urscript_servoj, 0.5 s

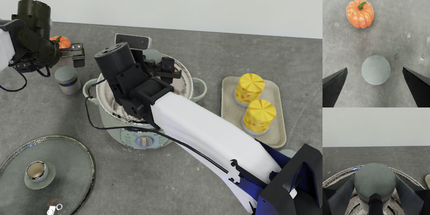R joints 48 141 127 -17 48 23, 534 78 176, 92 -8 -38, -8 -100 1, 60. L joints 1 124 106 -36 -7 -10, 562 333 112, 55 13 -82, 24 -97 0, 87. Camera 73 6 605, 60 6 -80, 9 -100 0
servoj([0.8349, 2.4638, 2.2247, -0.2927, 0.8303, 0.4069]) # right
rq_move(83) # right
servoj([0.0223, 2.1645, 1.8541, -0.6289, -0.1277, -0.1772]) # left
rq_move(4) # left

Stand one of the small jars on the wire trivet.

servoj([0.8337, 2.4901, 2.1231, -0.1660, 0.8278, 0.4041]) # right
rq_move(201) # right
servoj([0.0245, 2.2391, 1.8305, -0.5284, -0.1254, -0.1730]) # left
rq_move(1) # left
